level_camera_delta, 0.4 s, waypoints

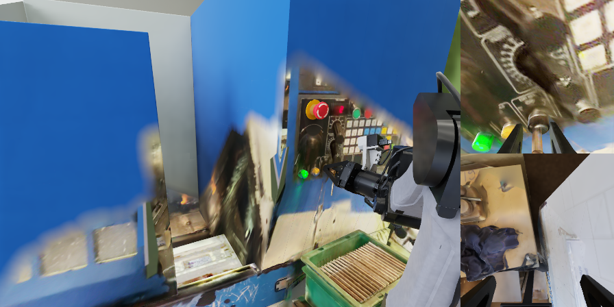R 646 123 -388, 47 88 10, 24 -1 -97, 92. L 275 215 569, -41 2 91, 83 43 36, 30. Camera 450, 0 28 96, 100 0 0

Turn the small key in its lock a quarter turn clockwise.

R500500500 L499502496520501455499
